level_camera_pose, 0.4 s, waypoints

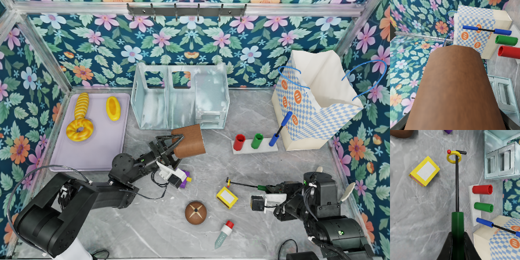R 233 686 217, -35 73 59, 5 -61 79, 14. L -32 648 349, 86 -14 49, 18 98 -4, 73. Camera 853, 1 85 53, 100 -1 0
R558671304465573559505439579014 L492662337586486549518598496073

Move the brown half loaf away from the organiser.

R560675304471576558507441581000 L498672344572501570546574451063
